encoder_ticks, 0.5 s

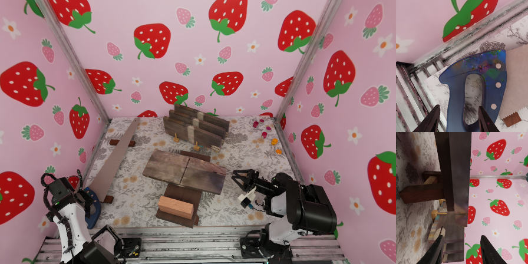R joints -13 91 8 76 -79 -96, 252 -196 150, 43 90 0, 0 0 100, 47. L joints 45 50 32 -42 -9 -10, 135 475 97, 24 44 -86, 85 -53 -3, 47. Camera -122 -29 871, 66 0 -75, 0 -100 0
1899,3078,2138,2917,1154,959,47,2556,2612,2407,1571,1951,1934,47

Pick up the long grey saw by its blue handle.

2038,3163,2214,2948,1204,985,46,2606,2674,2287,1769,1977,1982,38
